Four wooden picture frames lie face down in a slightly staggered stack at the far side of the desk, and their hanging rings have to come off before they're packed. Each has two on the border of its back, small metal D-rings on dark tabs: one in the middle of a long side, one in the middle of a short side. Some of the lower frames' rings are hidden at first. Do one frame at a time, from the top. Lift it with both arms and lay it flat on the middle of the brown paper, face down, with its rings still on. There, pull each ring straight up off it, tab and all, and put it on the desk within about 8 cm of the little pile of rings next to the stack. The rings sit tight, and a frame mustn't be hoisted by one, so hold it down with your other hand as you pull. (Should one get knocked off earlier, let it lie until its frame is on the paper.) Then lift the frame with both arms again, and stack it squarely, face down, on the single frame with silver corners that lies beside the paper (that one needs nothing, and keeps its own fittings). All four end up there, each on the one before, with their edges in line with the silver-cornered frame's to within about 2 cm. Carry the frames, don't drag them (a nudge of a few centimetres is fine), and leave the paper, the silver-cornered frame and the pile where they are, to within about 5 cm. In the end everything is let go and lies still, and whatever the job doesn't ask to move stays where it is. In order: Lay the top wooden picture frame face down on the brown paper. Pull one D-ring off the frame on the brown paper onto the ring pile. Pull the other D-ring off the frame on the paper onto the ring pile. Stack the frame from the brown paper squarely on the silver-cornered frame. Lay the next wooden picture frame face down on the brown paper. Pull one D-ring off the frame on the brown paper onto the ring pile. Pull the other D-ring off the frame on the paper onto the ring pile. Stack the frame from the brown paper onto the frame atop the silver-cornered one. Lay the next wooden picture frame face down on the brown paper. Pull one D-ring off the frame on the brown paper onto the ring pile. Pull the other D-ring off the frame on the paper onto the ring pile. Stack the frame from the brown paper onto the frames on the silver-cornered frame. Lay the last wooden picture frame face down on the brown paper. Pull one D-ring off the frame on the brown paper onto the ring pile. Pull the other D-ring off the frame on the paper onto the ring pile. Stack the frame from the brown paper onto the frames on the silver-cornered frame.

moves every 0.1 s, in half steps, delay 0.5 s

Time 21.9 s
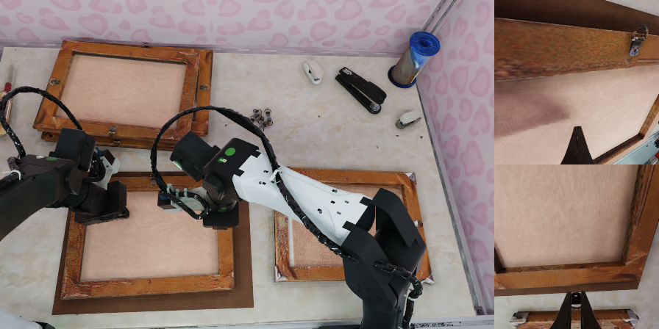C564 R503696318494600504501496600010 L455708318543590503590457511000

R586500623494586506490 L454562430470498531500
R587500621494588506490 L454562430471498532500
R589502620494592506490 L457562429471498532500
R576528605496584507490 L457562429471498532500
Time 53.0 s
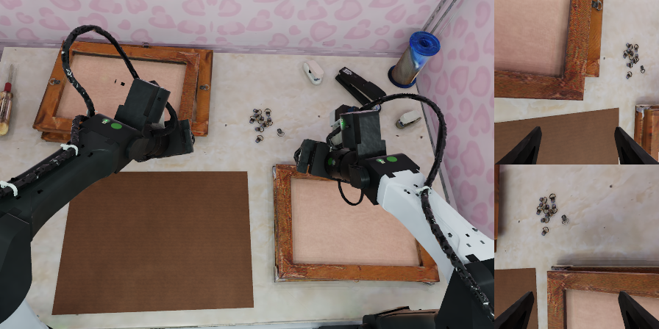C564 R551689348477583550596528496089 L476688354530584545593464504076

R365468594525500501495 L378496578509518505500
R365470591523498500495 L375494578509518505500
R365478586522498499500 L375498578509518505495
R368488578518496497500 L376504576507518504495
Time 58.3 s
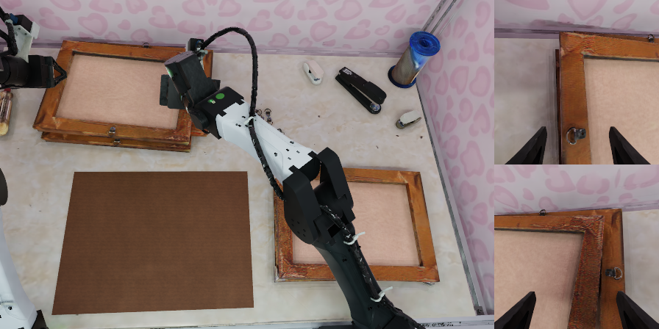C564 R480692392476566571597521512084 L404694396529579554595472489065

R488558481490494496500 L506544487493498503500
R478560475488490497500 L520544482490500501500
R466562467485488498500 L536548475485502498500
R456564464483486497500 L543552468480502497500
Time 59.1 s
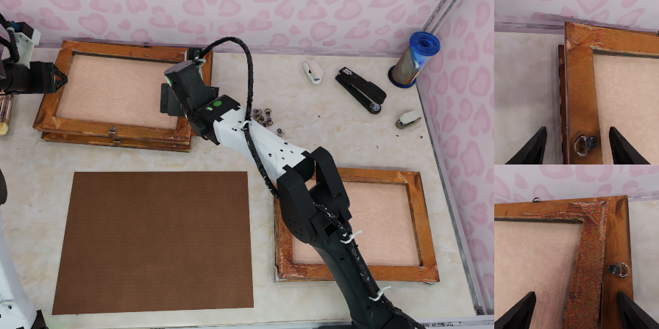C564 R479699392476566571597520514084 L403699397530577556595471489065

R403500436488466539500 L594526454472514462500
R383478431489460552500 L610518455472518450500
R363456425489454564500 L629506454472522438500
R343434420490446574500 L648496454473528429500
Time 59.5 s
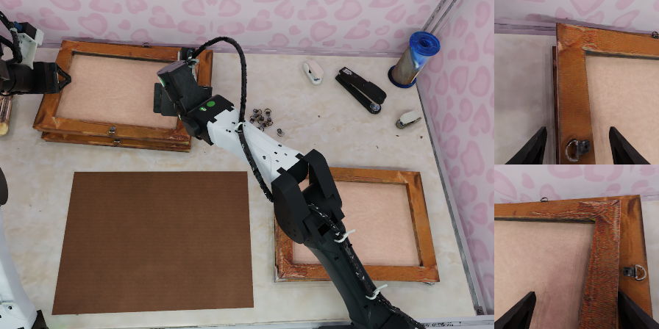C564 R476699392475566571597521514084 L406699397533576556594469487065

R343436420492446568500 L648498454474528435500
R345440417491444560500 L648500454477528441500
R347442413493444554500 L650502454478530447500
R348442412495444551500 L652502455479530450500
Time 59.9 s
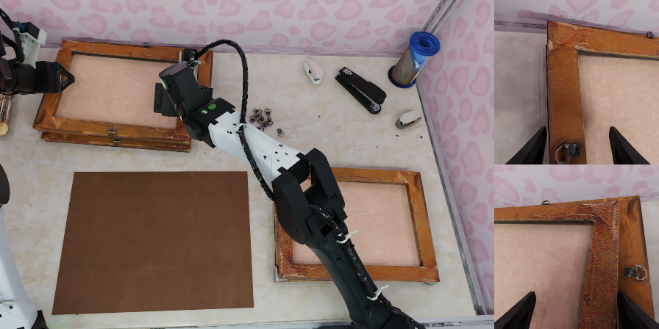C564 R476698392473563572596525514084 L407699397535576555593465488065

R348444412493442550500 L651502456481530451500
R348442412494442548500 L654502456481530451500
R349442410494442548500 L654502456481530451500
R349444410494442548500 L654504456480532452500
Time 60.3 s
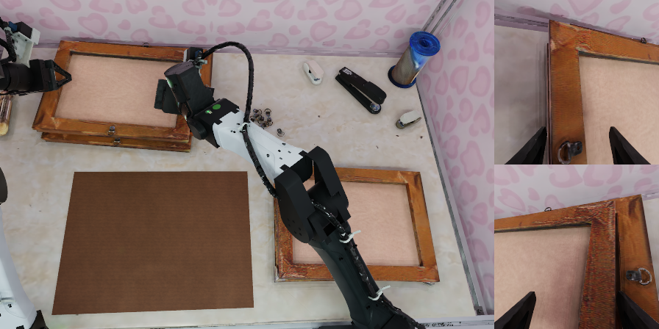C564 R476698393469561573593533512084 L406698397540574554590458490065

R349444410494442548500 L654504456480532452500
R348418412498442550500 L654486458483532452500
R347392413501442552500 L654468463487532452500
R346368415503442553500 L655452466490534452500
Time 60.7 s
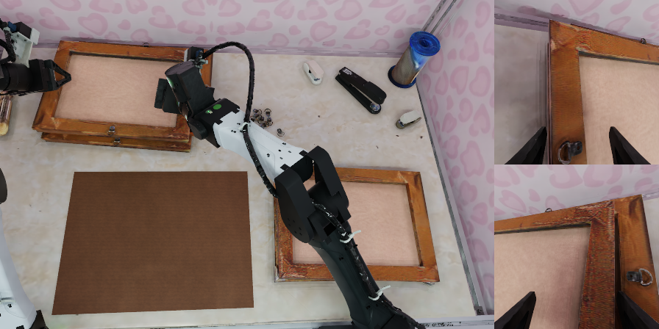C564 R476698393468561573593535512084 L406698397541574554590457490065

R346344418507442554500 L655436468493534454500
R345320419511444556500 L655420473498536454500
R344296421514444558500 L657404481504536455500
R344270426520444559500 L655388487508538456500
R342248429525446562500 L657378493513538456500
R341230433530446565500 L656372494517538457500
R344224433533446565500 L659374494517540457500
R346246429531446564500 L660390488513540456500
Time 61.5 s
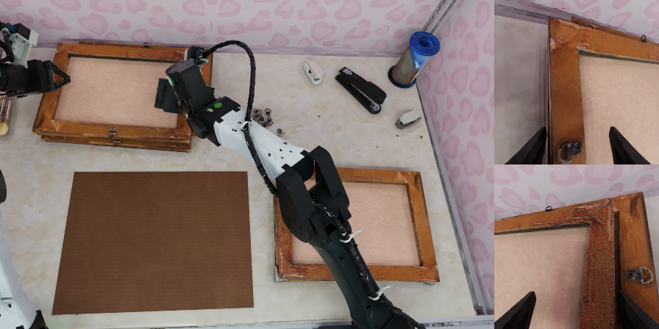C564 R476697393467563571593535512084 L406698395541575551589456493065

R349274424530446563500 L663394487513542456500
R351300421526446558500 L668410483511542455500
R354312417524446557500 L669420481509542454500
R352314419525446555500 L669420481509542454500
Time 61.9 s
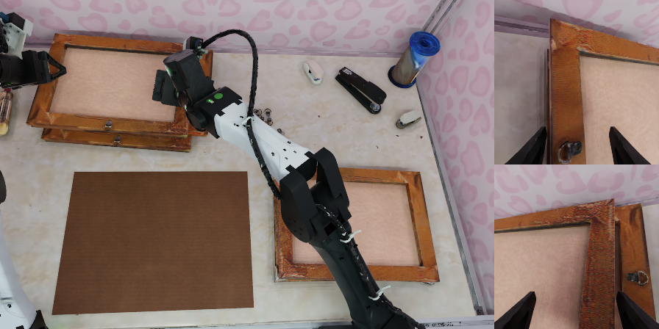C564 R475689394467562571593536512084 L405691397541574553590457492065

R352316419525446555500 L669420481509542454500
R352314419525446555500 L669420481509542454500
R352314419524446557500 L669420481509542454500
R362312404526448558500 L678410466510542452500
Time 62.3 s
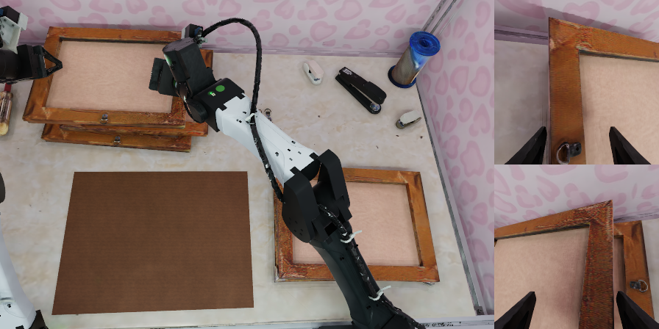C564 R474683395465559573592538513084 L404688397540573555590457491065

R369310389525450560500 L686400449511544451500
R379312365525450560500 L685400421511542451500
R382308355527450563500 L678380408518538455500
R386312348530452565500 L674364400526536457500
R388320345530452565500 L669358400532534459500
R387330344529452567500 L666368397532534459500
R388342342526452565500 L663384394531534458500
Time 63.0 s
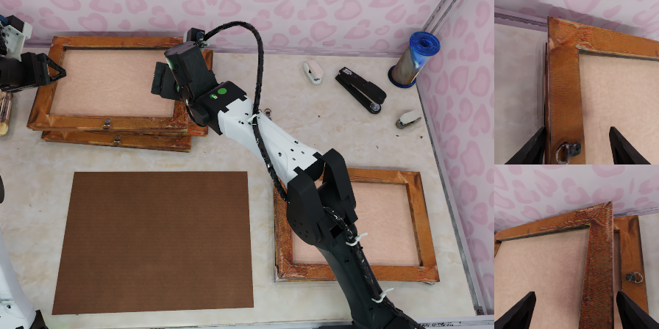C564 R476683391465561571592537513084 L407693393543575550588454494065

R387350340523452566500 L660394392528534458500
R388354338523452566500 L657402389526534457500
R389356336520452566500 L653404387526536457500
R391358337519450568500 L652408386524536456500
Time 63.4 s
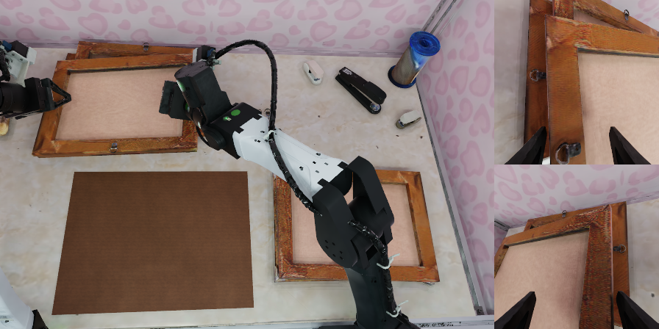C564 R481679377463560571591539514084 L412692376544576549588452496065

R391360337518450570500 L648412384524534456500
R394364337516450570500 L647418382523534455500
R394366337513450571500 L646424376518534455500
R392368335512450573500 L644430375517534454500
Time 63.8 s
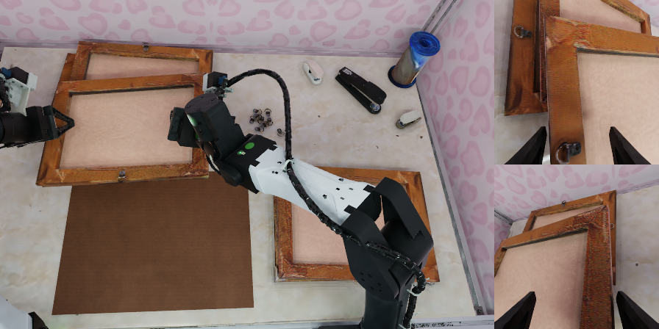C564 R487679361463558572591539515084 L418690359543575551588452497065

R394370337508452575500 L642438371514534454500
R396376336505452576500 L640446367512534453500
R393386341502452577500 L637464368509534451500
R393396345500452580500 L635482371509534451500
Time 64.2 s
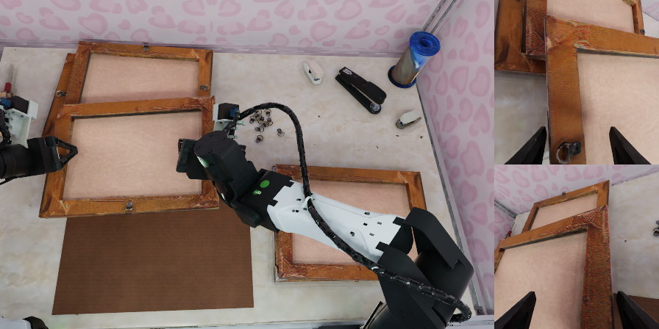C564 R492678345463557573590540515084 L423688342542573553588452497066

R386420365499454579500 L627504392509534451500
R377436383496454580500 L620518411510534452500
R367442411498456581500 L612530440509534451500
R358438430500456584500 L606536457510534452500
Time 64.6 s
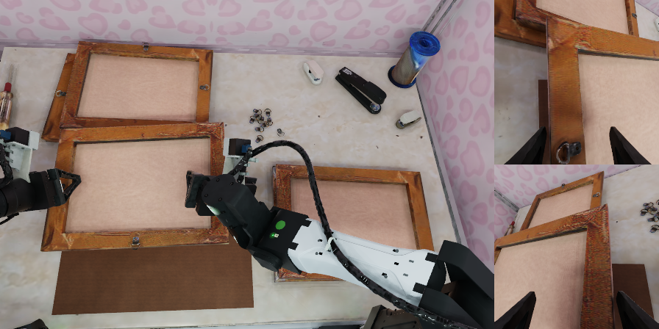C564 R497679328462556574590540516085 L428687326539573556589454497066

R350428446503456586500 L600526474514534454500
R347414451505456588500 L599514481515536456500
R345394454505456588500 L597492484515534456500
R346382453503456586500 L594476485514534454500
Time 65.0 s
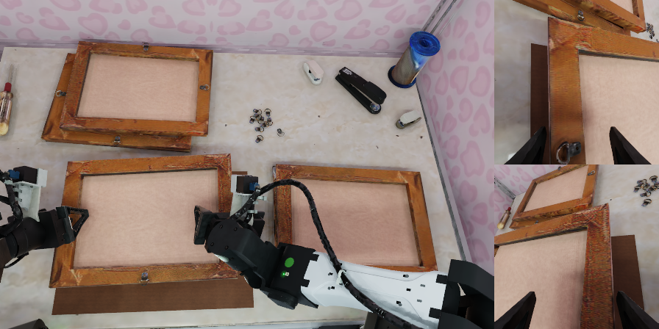C564 R502688314462558572591538517085 L432695311538573556589454499066

R346378453502456585500 L596470481512534453500
R350382450501456583500 L597472475509534454500
R351390449498454581500 L599476469506534452500
R352394447496454580500 L599478464503534453500
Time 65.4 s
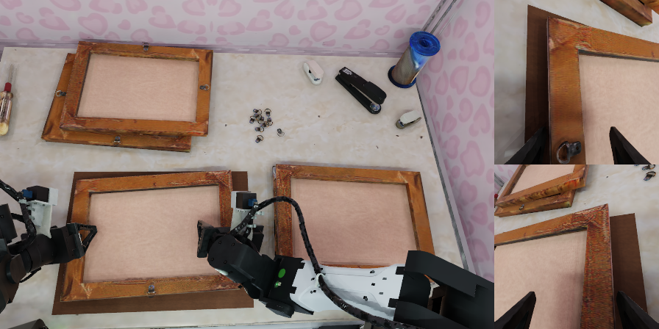C564 R503700312463560571591537516085 L433707308539575554589453501066

R353398445495454577500 L600480463501534452500
R353404445495454577500 L601484458499532452500
R353398445495454577500 L601484458499532452500
R353392445495454577500 L602484457499532452500
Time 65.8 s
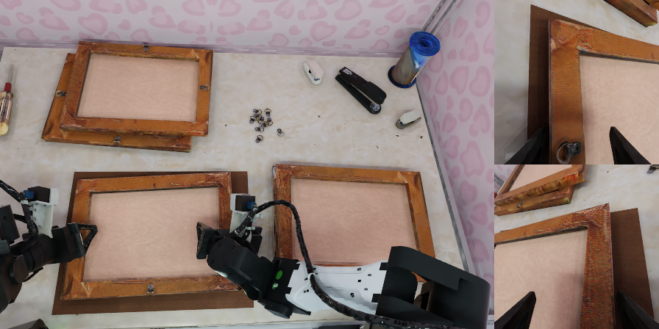C564 R502703312462559571591538517085 L433709309538574556589454501066

R352380447497454578500 L600484456497532451500
R351376449497454578500 L598484455497532451500
R351376449497454578500 L598484455497532451500
R350376450499454579500 L598484455497532451500
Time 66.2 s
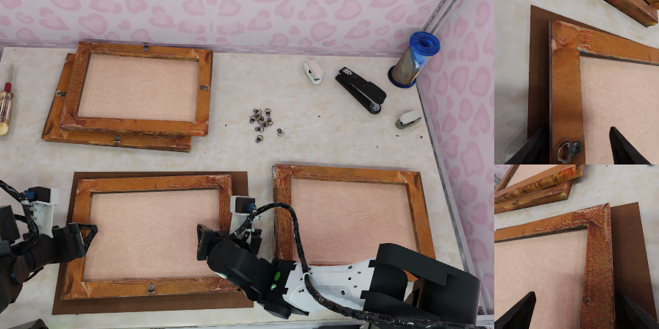C564 R502706312463560571591538516085 L433709309538574556589454500066

R350376450499454579500 L598484455497532451500
R351376449497454578500 L598484455497532451500
R380400462499464563500 L579486464496526460500
R409424472498474546500 L559486473497520470500
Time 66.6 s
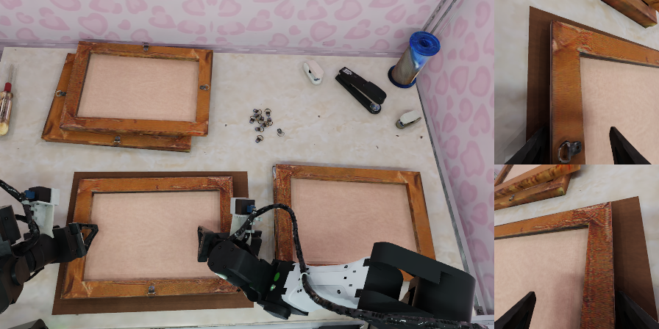C564 R503708312463561570591538516085 L433709310538573557589454500066

R439448484500484531500 L541488483498514480500
R468472495500492516500 L522490490497506489500
R489472498499496509500 L505484496500504493500
R512474500501500503500 L488478500501500498500
R510450499 L491456499
R508436498 L497438498
R501454494500488496490 L505452491501514505500
R493484489503478488490 L506480483495522509500
R483518478508460475474 L508508472489538519494
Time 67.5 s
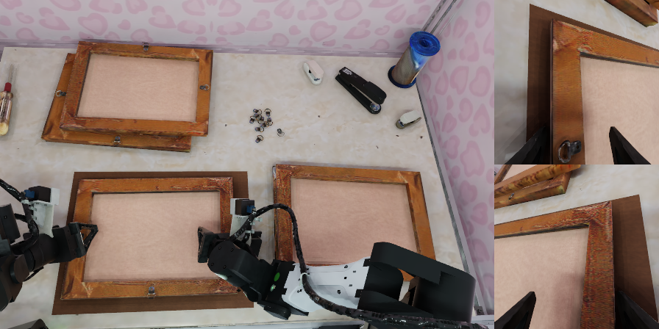C564 R503707311462561570591538516085 L433708309538574555589454500065

R469528470513444471479 L508516467488552528494
R451530461523424467461 L508508467490572539492
R438530455528410466471 L505508465491584549495
R438530452531404465463 L502512462490594555492
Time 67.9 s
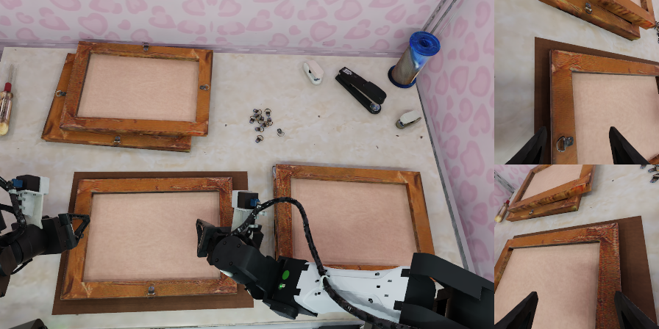C564 R501696312458556571589542519078 L431699312538572558590456497065

R438528452533402466478 L502518454487598555495
R450524463528414473484 L498520454486598557494
R458520472524424480500 L493522454485598559500
R470518480516446489500 L489522456487598560500
